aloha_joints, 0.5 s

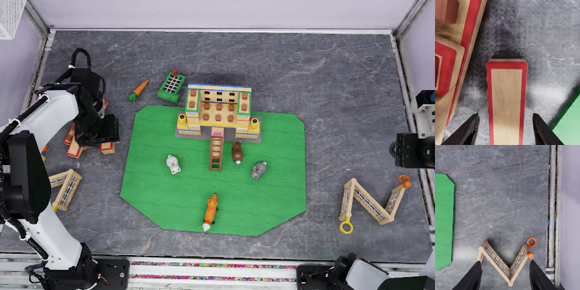R joints -28 75 73 -67 -11 -27, 267 -410 198, 41 0 -91, 0 -100 0, 52. L joints 0 111 74 -53 0 -10, 346 308 21, 1 0 -100, 19 -98 0, 60. Camera -1 -28 863, 38 3 -93, 3 -100 -2
[0.007, 1.930, 1.296, -0.924, -0.004, -0.174, 0.65, -0.497, 1.308, 1.280, -1.168, -0.192, -0.477, 0.56]

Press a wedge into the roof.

[0.007, 1.930, 1.296, -0.924, -0.004, -0.171, 0.00, -0.497, 1.308, 1.280, -1.168, -0.192, -0.477, 0.58]
